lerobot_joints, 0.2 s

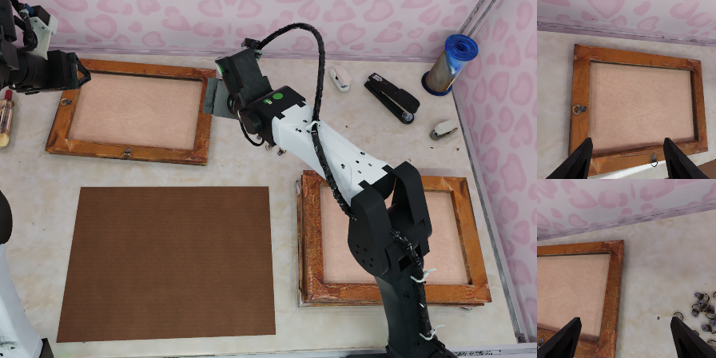R joints 33 130 112 -29 12 34, 526 -3 136, 67 19 -72, 0 -97 -26, 86. L joints 8 128 117 -49 22 2, 555 316 151, 50 -30 -81, -9 -95 30, 68. Camera -8 11 863, 43 -10 -90, -4 -100 9
{"right_j1.pos": 33.2, "right_j2.pos": 130.2, "right_j3.pos": 111.9, "right_j4.pos": -28.8, "right_j5.pos": 12.5, "right_j6.pos": 33.7, "right_grip.pos": 92, "left_j1.pos": 7.7, "left_j2.pos": 127.8, "left_j3.pos": 116.7, "left_j4.pos": -49.0, "left_j5.pos": 21.7, "left_j6.pos": 1.9, "left_grip.pos": 73}

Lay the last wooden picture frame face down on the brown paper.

{"right_j1.pos": 36.1, "right_j2.pos": 144.0, "right_j3.pos": 128.4, "right_j4.pos": -29.6, "right_j5.pos": 17.3, "right_j6.pos": 33.7, "right_grip.pos": 92, "left_j1.pos": 12.0, "left_j2.pos": 140.0, "left_j3.pos": 127.5, "left_j4.pos": -50.3, "left_j5.pos": 24.4, "left_j6.pos": 9.8, "left_grip.pos": 72}
